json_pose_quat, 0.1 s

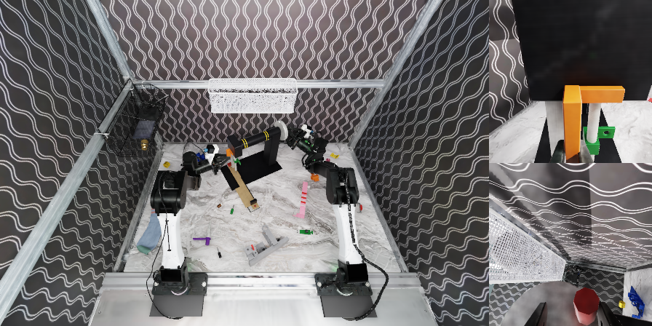R 651 -146 198, 64 73 23, 16 17 -97, 41. L 513 151 151, 47 -89 -1, -89 -47 0, 10. Camera -125 62 900, 63 0 -78, 0 -100 0
{"right": {"position": [0.651, -0.146, 0.198], "rotation": [0.734, -0.581, 0.214, -0.279], "gripper": 0.041}, "left": {"position": [0.513, 0.151, 0.151], "rotation": [0.364, 0.606, -0.367, 0.604], "gripper": 0.010}}

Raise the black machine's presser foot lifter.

{"right": {"position": [0.637, -0.145, 0.246], "rotation": [0.750, -0.558, 0.153, -0.321], "gripper": 0.040}, "left": {"rotation": [0.365, 0.606, -0.368, 0.604], "gripper": 0.003}}
